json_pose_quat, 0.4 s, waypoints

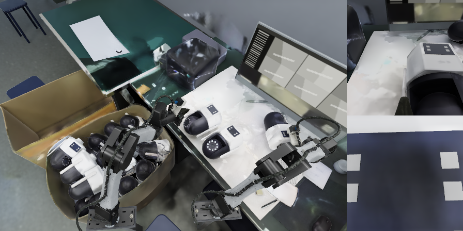R 243 -608 73, 57 -2 -82, -3 -100 0, 67. L 462 -146 130, 47 -86 -22, -88 -48 1, 0. Camera -126 -44 981, 55 -3 -83, -7 -100 -1
{"right": {"position": [0.243, -0.608, 0.073], "rotation": [0.005, 0.955, -0.014, 0.296], "gripper": 0.067}, "left": {"position": [0.462, -0.146, 0.130], "rotation": [0.321, 0.674, -0.396, 0.535], "gripper": 0.000}}

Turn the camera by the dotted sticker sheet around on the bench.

{"right": {"position": [0.242, -0.608, 0.072], "rotation": [0.005, 0.954, -0.008, 0.301], "gripper": 0.008}, "left": {"position": [0.462, -0.145, 0.130], "rotation": [0.320, 0.676, -0.393, 0.535]}}
